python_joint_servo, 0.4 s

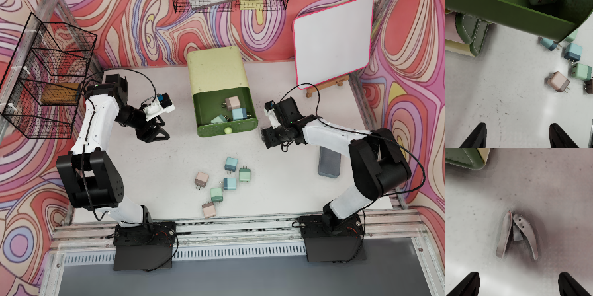R joints 25 91 49 -20 3 3, 329 -150 59, 45 18 -87, 38 -93 0, 71. L joints 5 90 78 -76 37 72, 288 225 188, 8 -60 -80, -94 -32 14, 58. Camera -188 39 933, 47 0 -88, -4 -100 -2
right.servo_j([0.440, 1.581, 0.857, -0.354, 0.047, 0.045])
right.gripper.move(0.071)
left.servo_j([0.085, 1.565, 1.360, -1.321, 0.648, 1.262])
left.gripper.move(0.058)

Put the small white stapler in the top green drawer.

right.servo_j([0.442, 1.698, 0.852, -0.231, 0.049, 0.049])
